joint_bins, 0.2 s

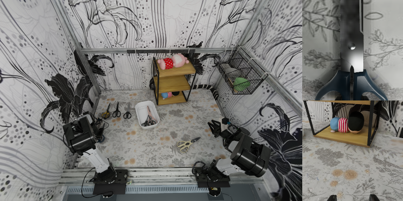R joints -42 82 15 40 -69 -25, 293 -362 133, 87 47 -16, 48 -88 -2, 35. L joints 29 105 59 -48 1 28, 245 443 18, -6 -3 -100, 1 -100 3, 16. Camera -128 62 893, 64 -1 -77, -1 -100 -1

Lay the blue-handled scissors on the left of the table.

128 128 128 128 128 128 103 128 128 128 128 129 128 0
